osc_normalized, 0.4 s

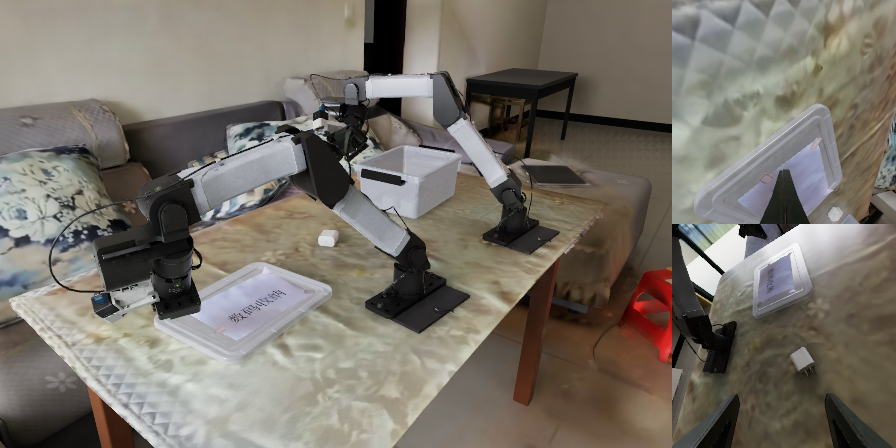R 351 77 191, -33 76 -56, 89 5 -45, 72. L 175 662 83, 48 -13 -87, 84 -23 49, 0. Camera -533 988 553, 64 -66 -39, -71 -70 0

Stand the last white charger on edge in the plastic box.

[-0.058, 0.141, -0.153, 0.239, -0.279, 0.272, -0.56, 0.000, 0.000, 0.000, 0.000, 0.000, 0.000, 1.00]
